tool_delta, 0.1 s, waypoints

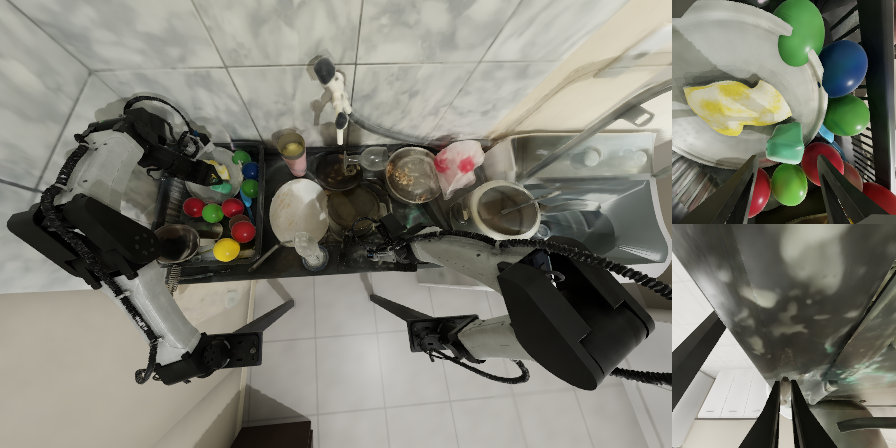R 253 646 64, 33 94 -3, 4 2 100, 11. L -395 572 312, 22 97 14, 94 -17 -30, 62. Camera 666, 3 96 27, 100 -3 0

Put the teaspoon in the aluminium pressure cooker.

R497500491499501500489 L497503490500498498501
